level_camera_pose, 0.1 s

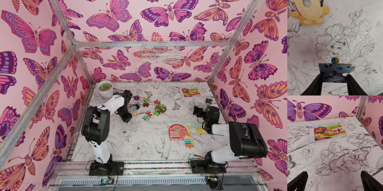R 437 785 524, 12 42 90, 99 3 -14, 92. L -127 808 438, 0 100 -2, 57 -2 -82, 43. Camera 879, 0 77 63, 100 0 0
R609696381512542590599503486092 L468702359500600498557498418043

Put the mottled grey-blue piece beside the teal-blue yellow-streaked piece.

L460699356499600499571500429039
